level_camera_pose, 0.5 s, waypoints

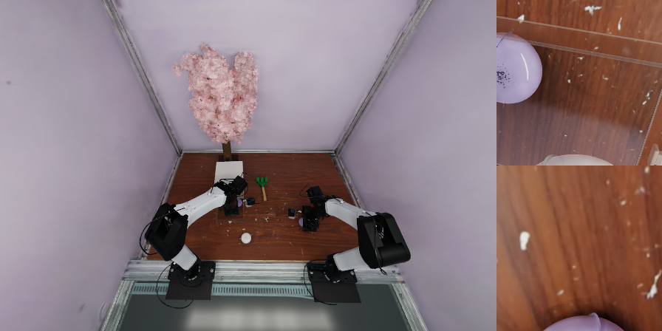R 287 860 332, -17 99 4, 18 -1 98, 70. L -89 791 376, -2 98 20, 16 20 -97, 47. Camera 876, -1 77 64, 100 1 0
R572715333483599504518499598070 L478698344498598520516520403047

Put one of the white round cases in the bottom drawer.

R572715333483599504518499598071 L467701356499592538505538408037
